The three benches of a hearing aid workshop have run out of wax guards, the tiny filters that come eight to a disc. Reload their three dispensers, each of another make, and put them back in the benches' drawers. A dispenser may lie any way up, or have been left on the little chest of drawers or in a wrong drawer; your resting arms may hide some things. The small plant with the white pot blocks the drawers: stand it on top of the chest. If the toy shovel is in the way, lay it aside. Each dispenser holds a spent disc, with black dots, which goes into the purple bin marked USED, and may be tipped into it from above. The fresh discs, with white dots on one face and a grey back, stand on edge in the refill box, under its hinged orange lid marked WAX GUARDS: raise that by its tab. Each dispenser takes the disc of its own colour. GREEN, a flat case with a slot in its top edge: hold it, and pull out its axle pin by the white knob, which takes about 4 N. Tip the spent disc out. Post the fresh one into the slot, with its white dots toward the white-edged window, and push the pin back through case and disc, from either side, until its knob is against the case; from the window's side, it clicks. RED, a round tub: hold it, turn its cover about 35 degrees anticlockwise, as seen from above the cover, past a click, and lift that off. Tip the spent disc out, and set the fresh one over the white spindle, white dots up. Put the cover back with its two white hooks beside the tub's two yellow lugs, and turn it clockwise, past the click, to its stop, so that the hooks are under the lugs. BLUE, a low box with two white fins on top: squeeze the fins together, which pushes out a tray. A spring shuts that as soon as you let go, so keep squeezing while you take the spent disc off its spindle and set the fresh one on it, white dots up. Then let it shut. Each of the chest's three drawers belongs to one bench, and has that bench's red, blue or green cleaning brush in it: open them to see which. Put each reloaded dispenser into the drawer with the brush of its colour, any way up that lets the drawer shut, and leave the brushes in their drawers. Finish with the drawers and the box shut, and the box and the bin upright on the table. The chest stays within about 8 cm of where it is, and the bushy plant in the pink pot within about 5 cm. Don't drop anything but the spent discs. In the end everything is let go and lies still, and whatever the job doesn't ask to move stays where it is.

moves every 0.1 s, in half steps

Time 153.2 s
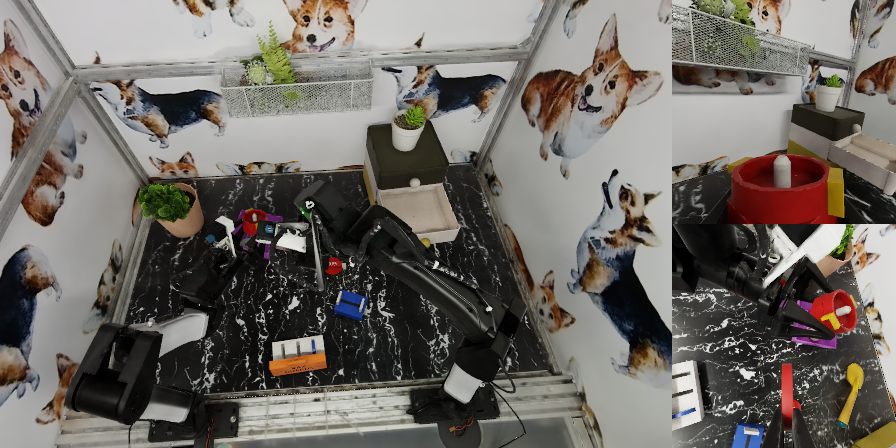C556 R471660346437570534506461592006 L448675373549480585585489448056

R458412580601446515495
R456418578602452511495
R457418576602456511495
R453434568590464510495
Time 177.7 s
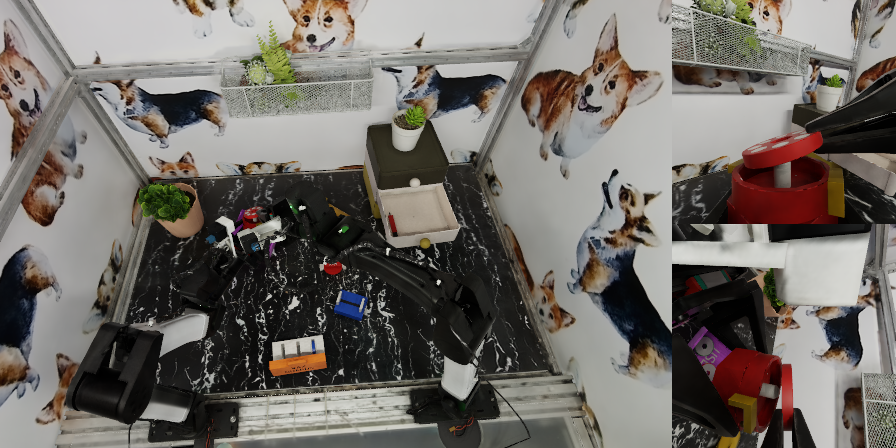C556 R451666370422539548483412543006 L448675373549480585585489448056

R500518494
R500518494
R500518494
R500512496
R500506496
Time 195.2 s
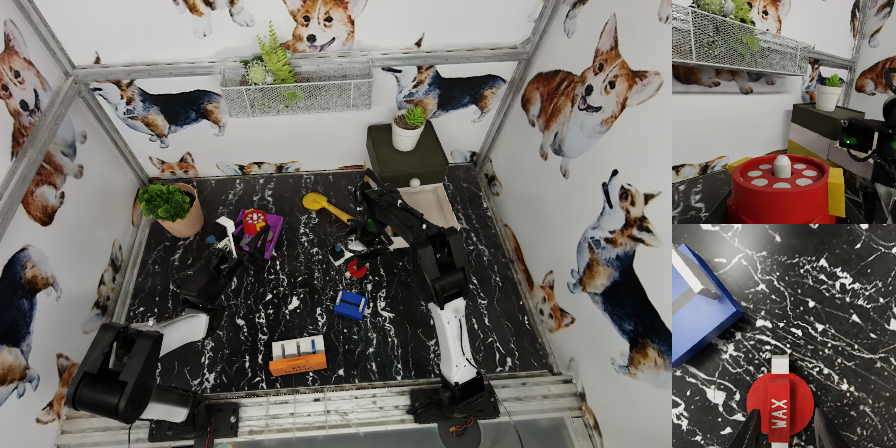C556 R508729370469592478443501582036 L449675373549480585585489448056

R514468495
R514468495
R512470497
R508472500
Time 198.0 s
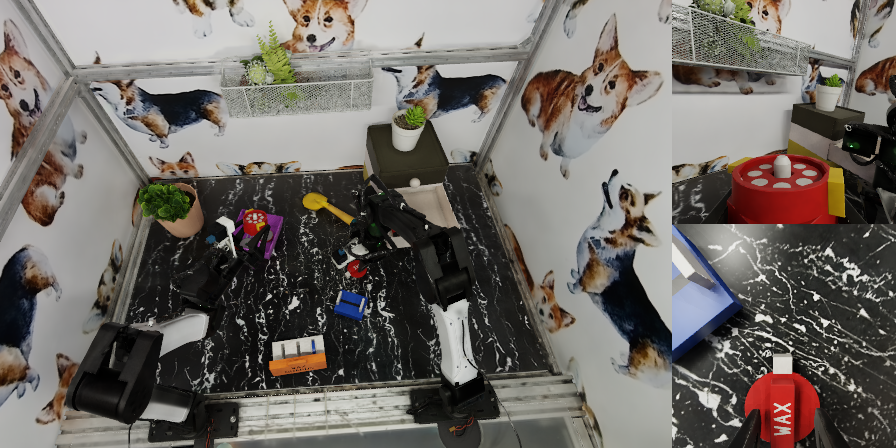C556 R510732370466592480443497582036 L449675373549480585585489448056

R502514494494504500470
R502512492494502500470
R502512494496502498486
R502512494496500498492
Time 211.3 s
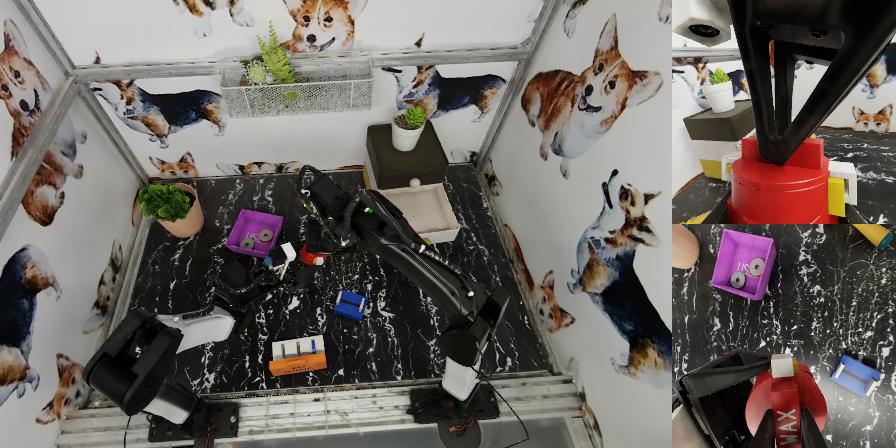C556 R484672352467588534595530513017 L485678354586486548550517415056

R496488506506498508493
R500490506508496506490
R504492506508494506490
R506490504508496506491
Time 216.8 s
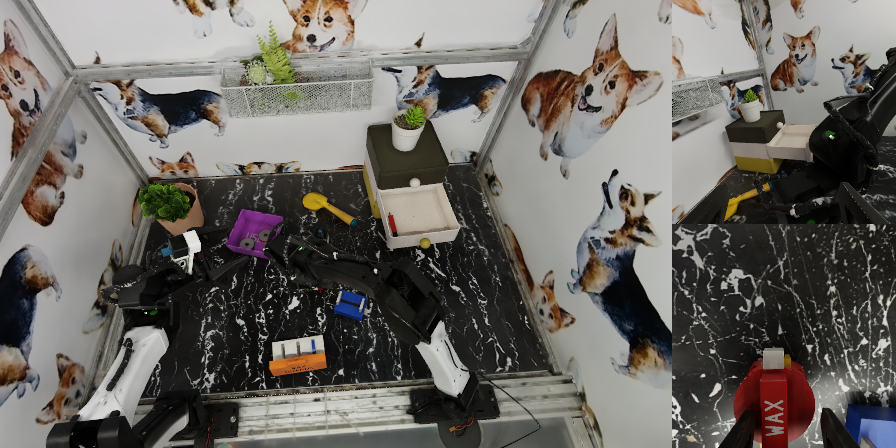C556 R483727360513592537598494481044 L447653345587485548550517415075

R492392504513496513500
R493382516521492519500
R529386529529488517500
R558394539535484514500
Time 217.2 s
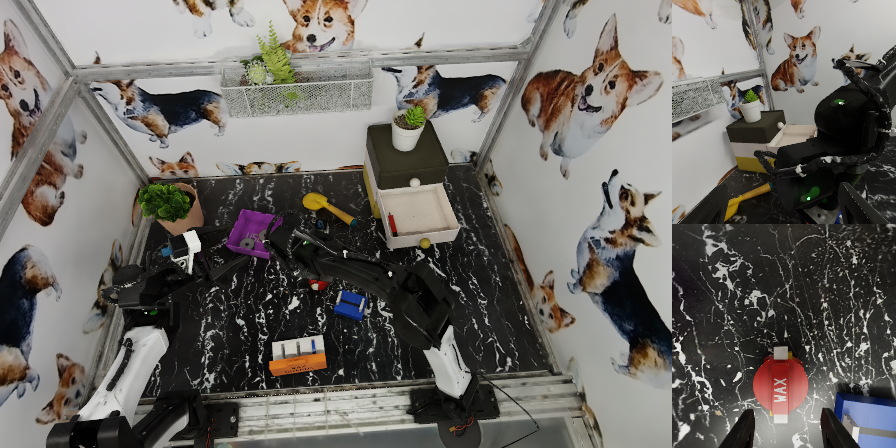C556 R484715361508590544599499484044 L447653346586485548550517415075

R590416544538478508500
R604430557540474506500
R603440563544470506500
R597442564546466508500
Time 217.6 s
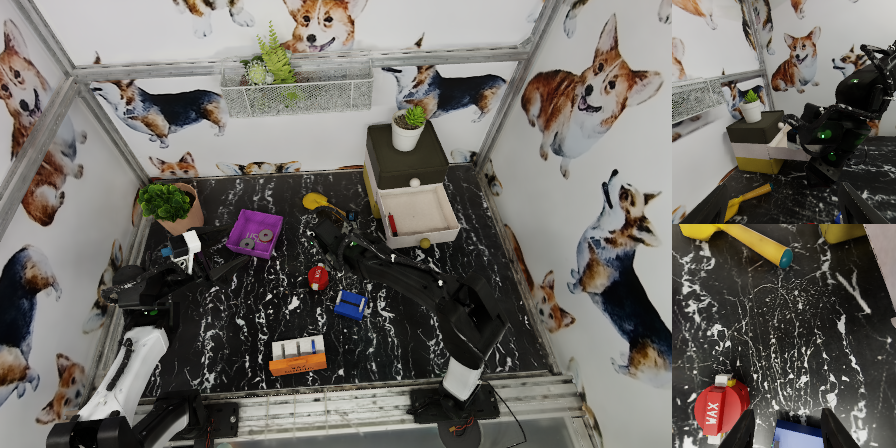C556 R505709366505583555600500491044 L447653346586485548550517415075

R593442564550462508500
R591440566554460508500
R591446562556460508500
R589450560556460508500
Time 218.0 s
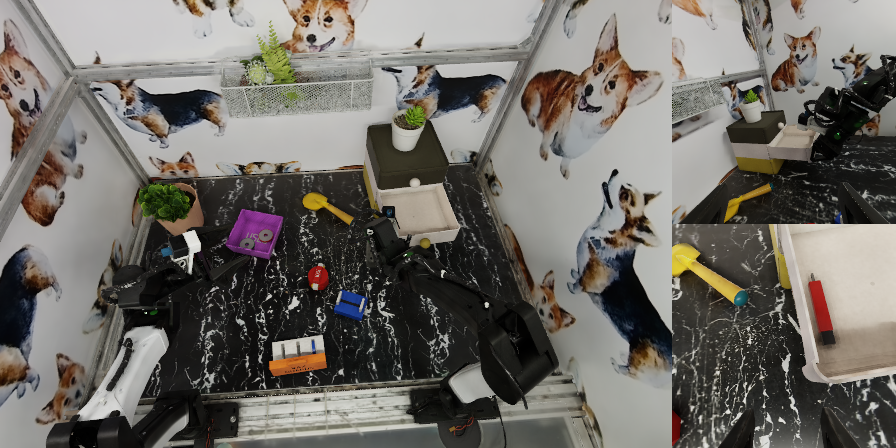C556 R528708373501573569600499500044 L447653346586485548550517415075

R584454556554462508500
R576456555554462506500
R562460549550464506505
R554462544546468504505
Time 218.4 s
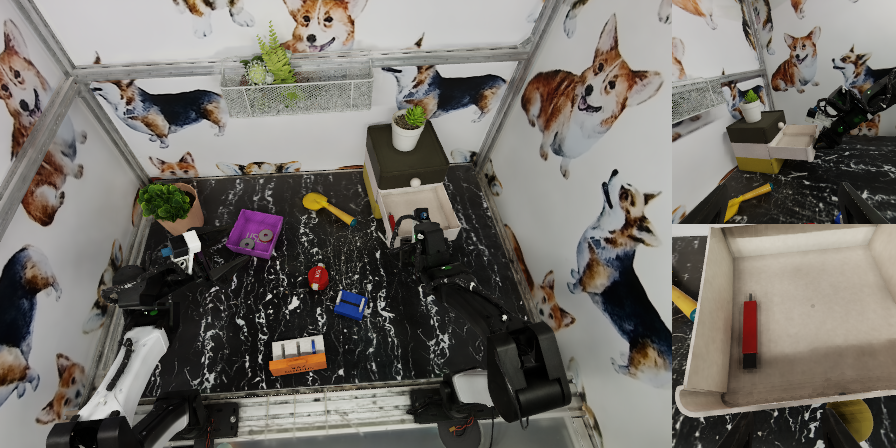C556 R547712378494563577600500508047 L447653346586485548550517415075

R546466536540476504500
R553474528532486501500
R531474521526488499500
R509474514520490499500
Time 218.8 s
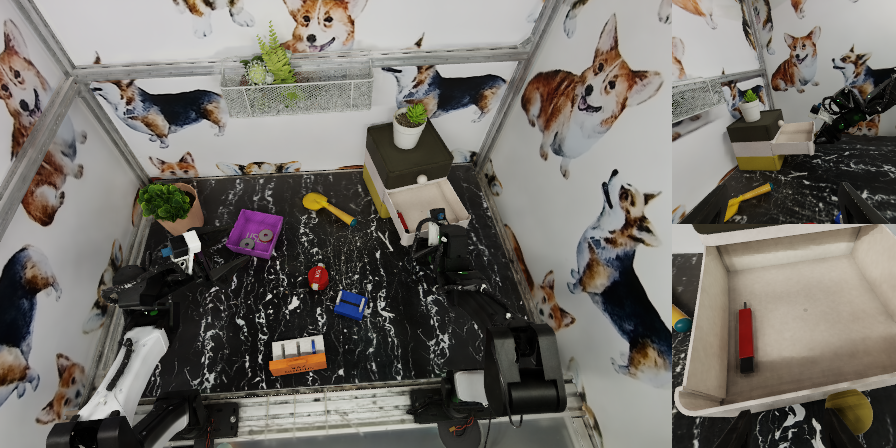C556 R555712381491557582599500511048 L447653346586485548550517415075

R493474512518490499500
R494474510516490501500
R494474510516492501500
R494474510516492501500
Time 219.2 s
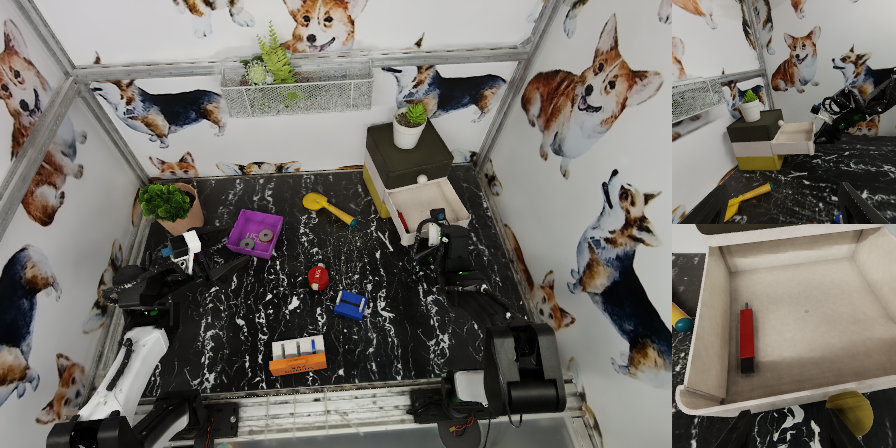C556 R555712381490556582599500512048 L447653346586485548550517415075

R494476510514494501500
R496476510514494501500
R496476508512496501500
R496480506508498502500
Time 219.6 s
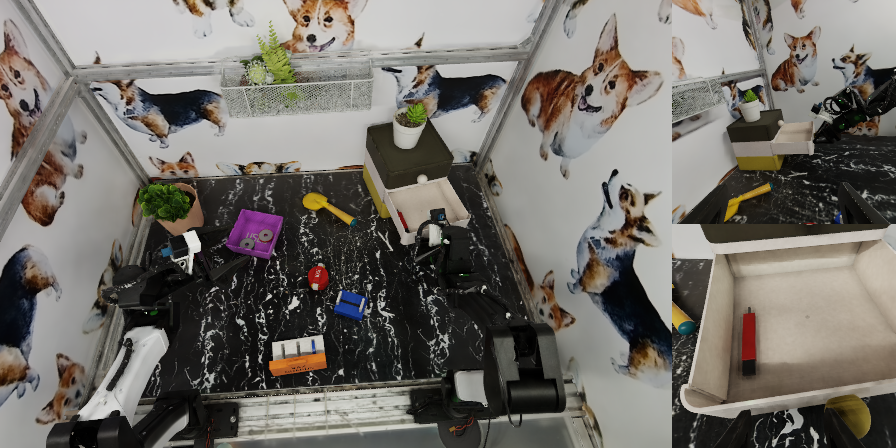C556 R555711382488553584599499514049 L447653346586485548550517415075

R496484504506498502500
R496488502
R496490502
R498494500
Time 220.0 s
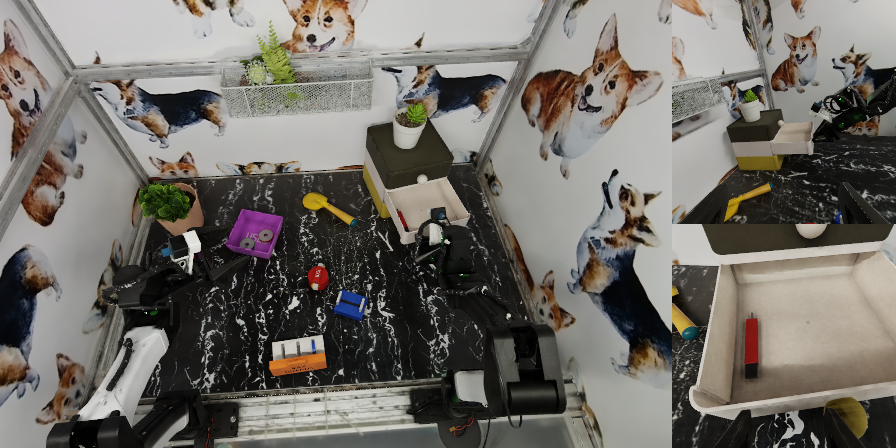C556 R555709383488551585599499515049 L447653346586485548550517415075

hold
hold
hold
hold
R506502504498488500500
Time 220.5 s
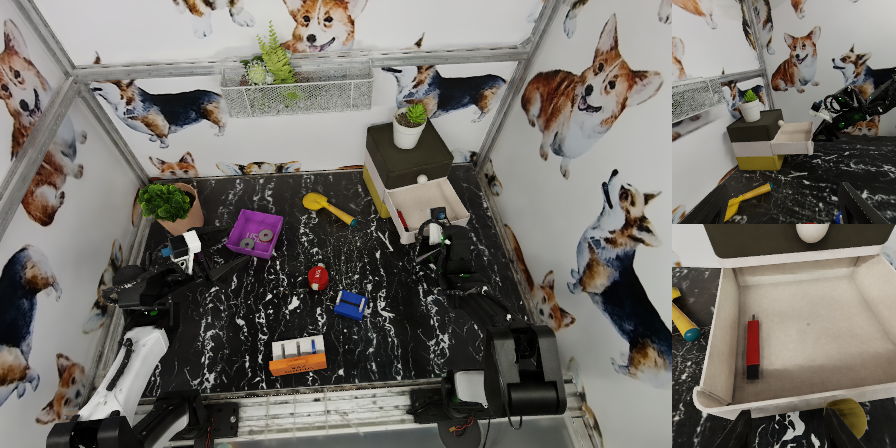C556 R555708383487550585599499515049 L447653346586485548550517415075

R510502510498474500500
R525502519498472498500
R529506523496472498500
R531512521494478498500
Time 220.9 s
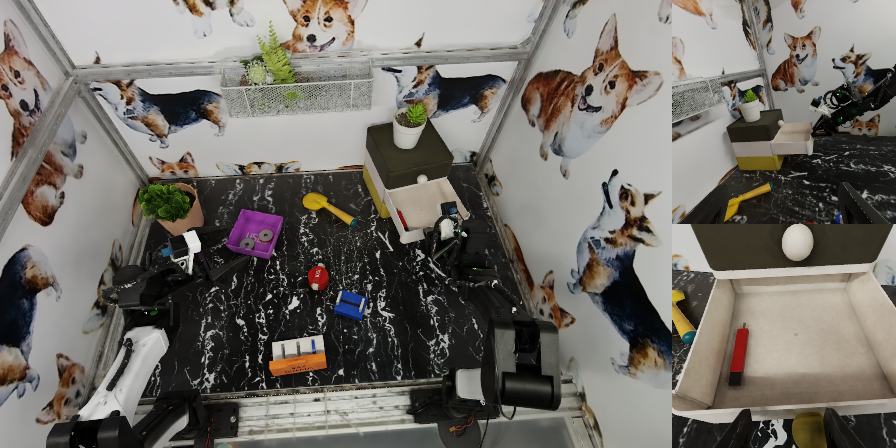C556 R560706386480548585597499523049 L447653346586485548550517415075

R535514522492484500500
R517518513492490500500
R504522504492492500500
R494524498490494500500
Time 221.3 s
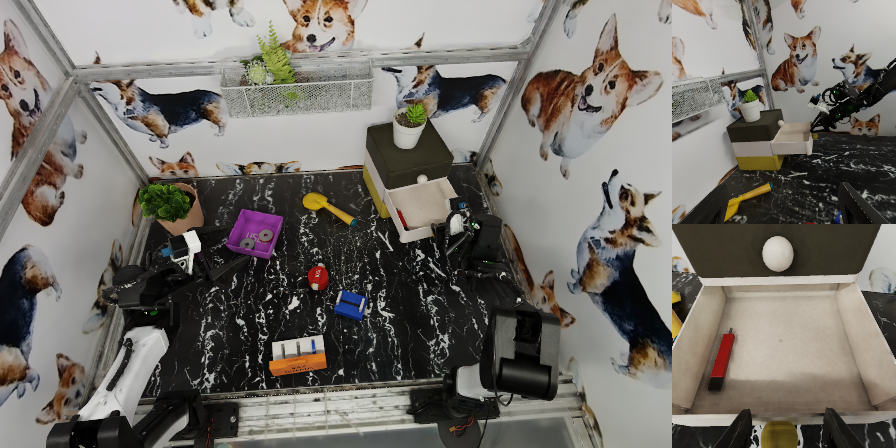C556 R565705389477547585596499527049 L447653346586485548550517415075

R494524498490494500500
R494524498490496500500
R494524498490496500500
R496522498492498500500
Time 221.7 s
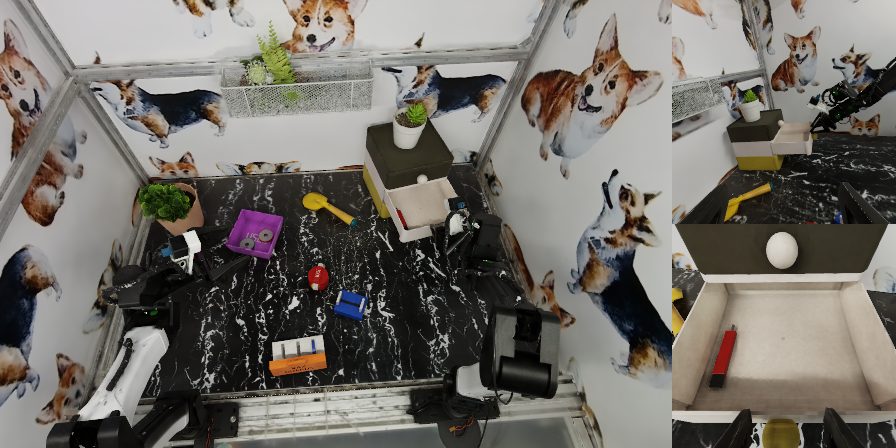C556 R565705389476548584596498528049 L447653346586485548550517415075

R498520496492498502500
R498516496494500502500
R498508496
hold
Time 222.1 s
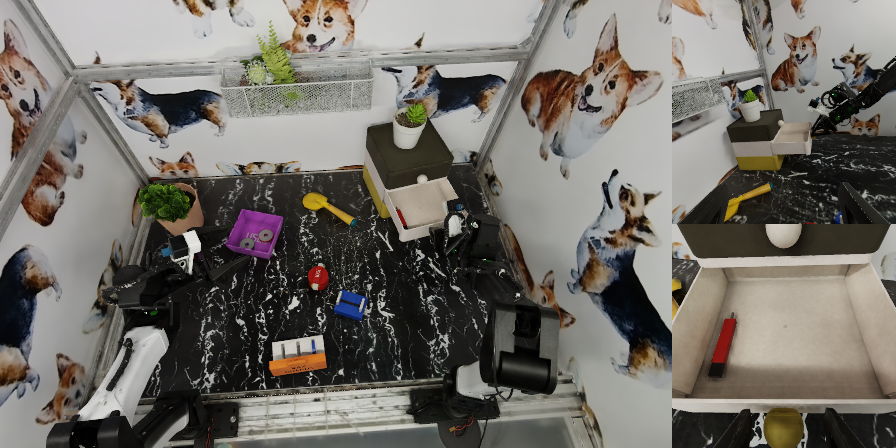C556 R565709388475552582596500529049 L447653346586485548550517415075

R502494502
R502494502
R502494502
R500494502
R500494502
R500494502
R502494502
R502494502
R502494500
R502496500
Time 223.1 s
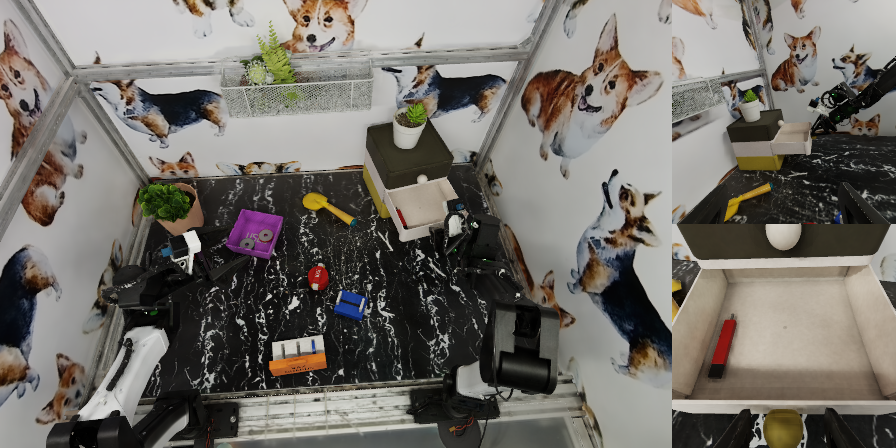C556 R565708388475551582596500529049 L447653346586485548550517415075

hold
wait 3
R497500512502502500500
R497504526504504500500
R494512536
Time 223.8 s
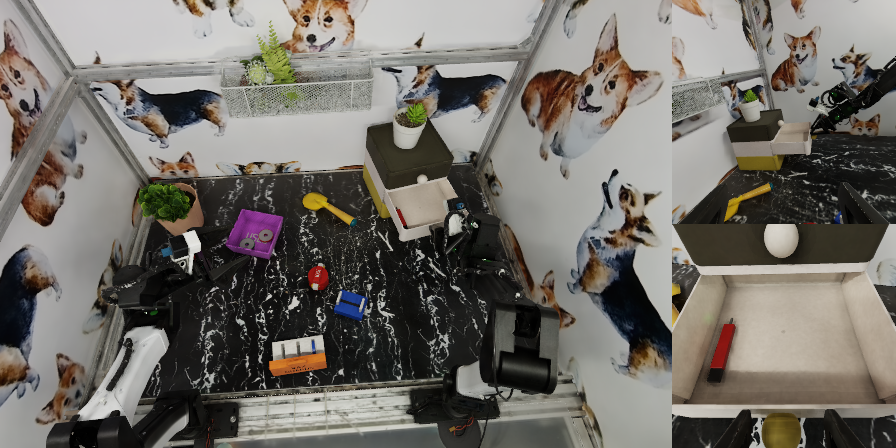C556 R565708390476550583596500528049 L447653346586485548550517415075

R488524544
R486528543498500500500
R484528539498498500500
R489516530
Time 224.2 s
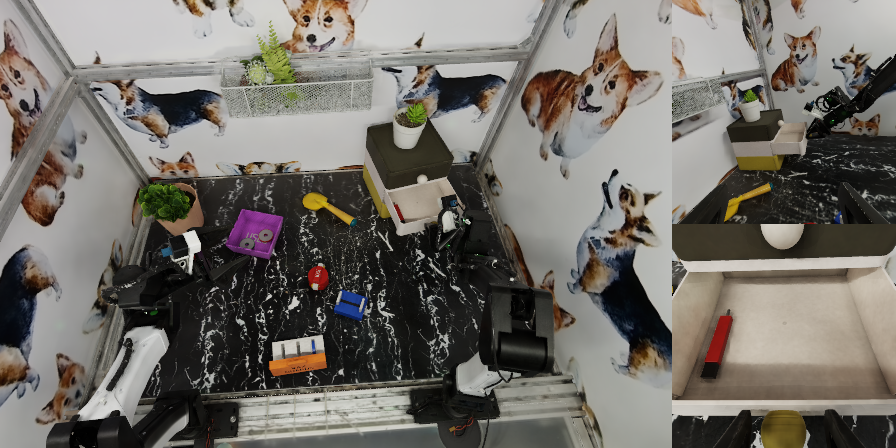C556 R563712394476551583596500528049 L447653346586485548550517415075

R493510520
R495506514
R497506512
R497506512500500500472
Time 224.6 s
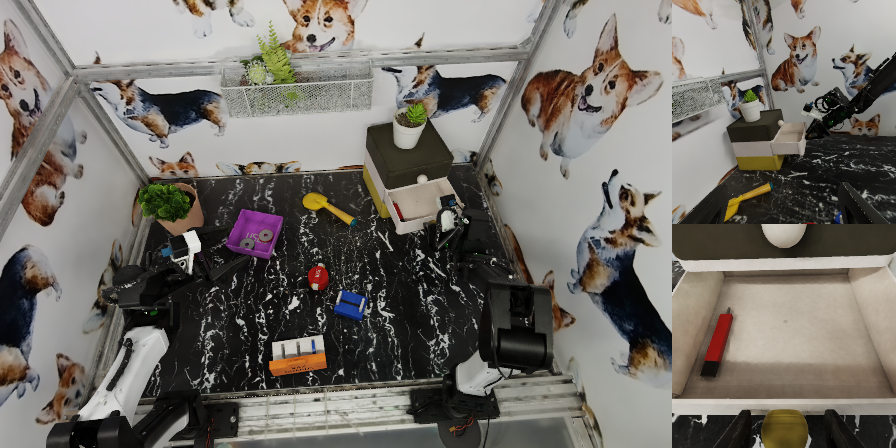C556 R563712395476551583596500528043 L447653346586485548550517415075

R497506512500500500472
R496504510500500500485
R500504506500500498493
R502504502500500498493
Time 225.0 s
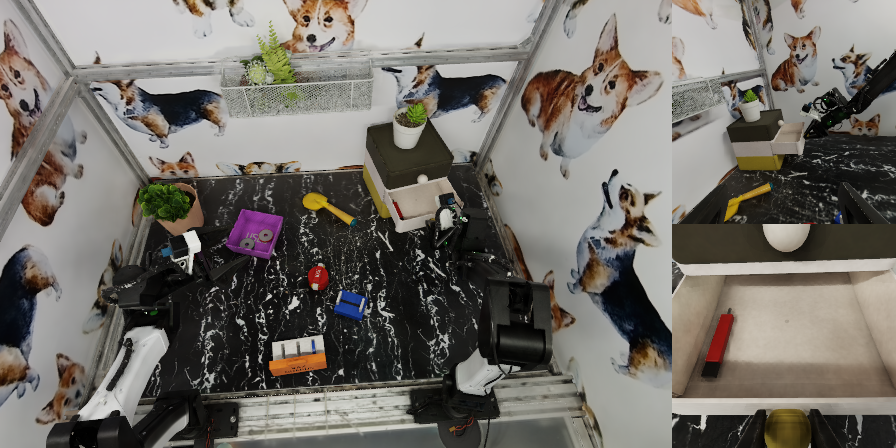C556 R562712396475550583596500529029 L447653346586485548550517415075

R502504500498500498493
R502504500
R500504498
R500504498
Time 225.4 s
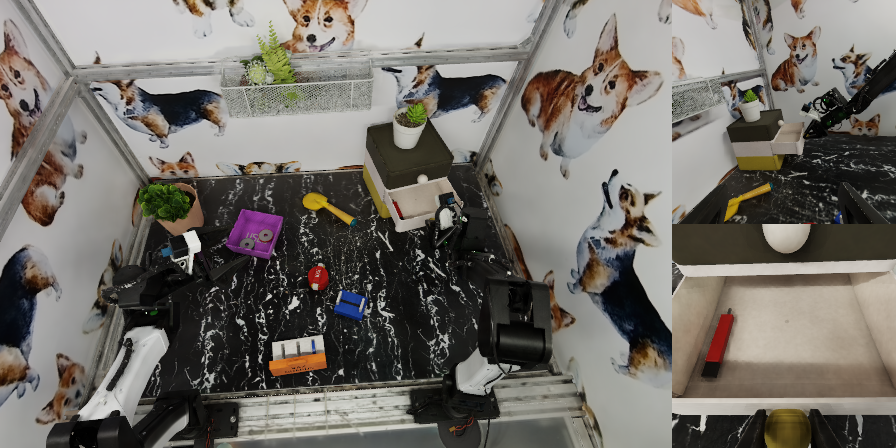C556 R562712397475550583596500529029 L447653346586485548550517415075

R500504498
R500504498
R500504498
R500504496
R500504496
R500504496
R500504498
R500504498
R500504498
R500504496
R503512474492498500490
